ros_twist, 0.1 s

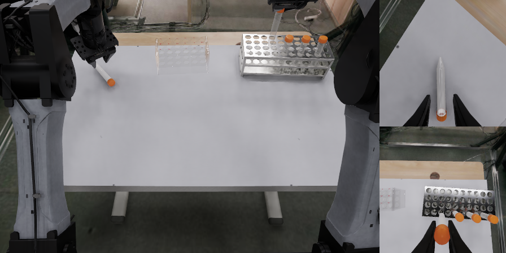R 540 -207 211, 55 -1 -84, 1 -100 2, 20. L 536 265 52, 23 18 -96, 60 -80 -1, 35. Camera -60 9 559, 59 0 -81, 0 -100 0

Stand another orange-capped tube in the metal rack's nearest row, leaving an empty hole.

right_twist: {linear: {x: 0.008, y: -0.001, z: -0.041}, angular: {x: 0.00, y: -0.03, z: 0.01}}
right_gripper: {position: 0.018}
left_twist: {linear: {x: -0.002, y: 0.009, z: -0.071}, angular: {x: 0.00, y: 0.07, z: -0.01}}
left_gripper: {position: 0.036}
